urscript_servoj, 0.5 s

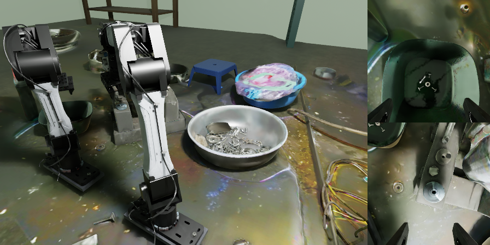R joints 57 102 96 -60 0 -11, 230 169 224, 22 36 -91, 92 -39 7, 54. L joints 61 72 53 -37 5 5, 172 466 176, 34 44 -83, 80 -59 1, 88. Camera -295 -432 565, 73 45 -52, 53 -85 0
servoj([1.0028, 1.7767, 1.6756, -1.0389, -0.0034, -0.1873]) # right
rq_move(108) # right
servoj([1.0593, 1.2575, 0.9198, -0.6467, 0.0801, 0.0888]) # left
rq_move(19) # left

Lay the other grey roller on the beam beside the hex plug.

servoj([1.0079, 1.6903, 1.5805, -0.8841, -0.0305, -0.1750]) # right
rq_move(109) # right
rq_move(20) # left
